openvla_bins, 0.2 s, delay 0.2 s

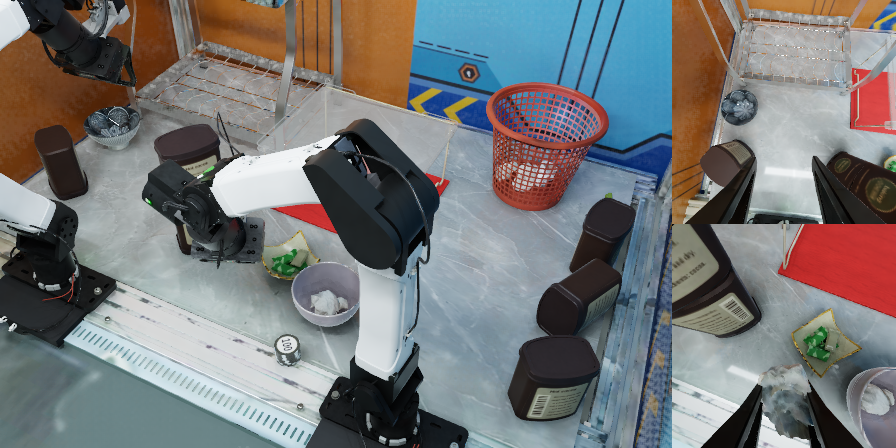R -154 39 999, 7 22 97, 99 5 -9, 39. L -379 -254 1083, 21 23 95, 93 25 -26, 57. Camera 807, 0 -73 -68

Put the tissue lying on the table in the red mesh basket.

139 120 128 128 131 133 0 128 128 128 128 128 128 154
